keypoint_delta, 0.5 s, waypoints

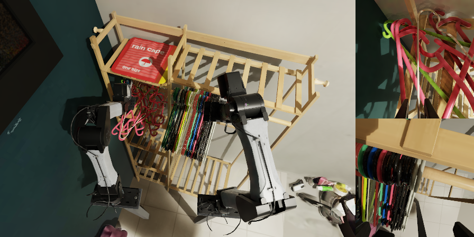R 168 599 379, 3 88 47, 100 1 -7, 95. L -262 861 636, -7 71 70, 97 21 -10, 20. Camera 921, 1 86 51, 100 -1 0

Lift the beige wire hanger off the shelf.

L501515508493492507502492506
